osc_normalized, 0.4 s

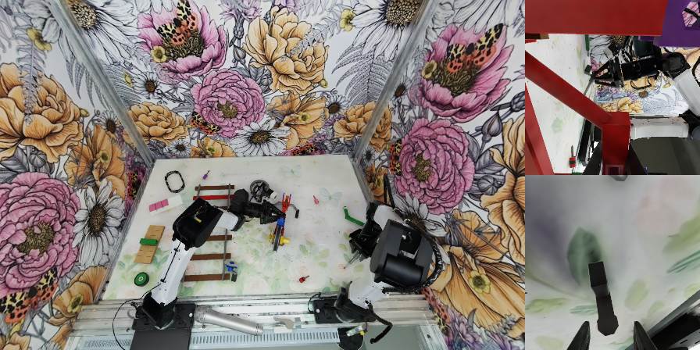R 179 -402 42, -23 8 -97, -86 -48 17, 35. L 323 -116 102, -27 -96 0, 0 0 100, 16. Camera -98 -26 885, 63 -1 -77, -3 -100 0

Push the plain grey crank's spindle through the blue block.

[-0.011, 0.000, -0.055, 0.000, -0.006, 0.002, 0.26, 0.000, 0.000, 0.000, 0.000, 0.000, 0.000, 1.00]
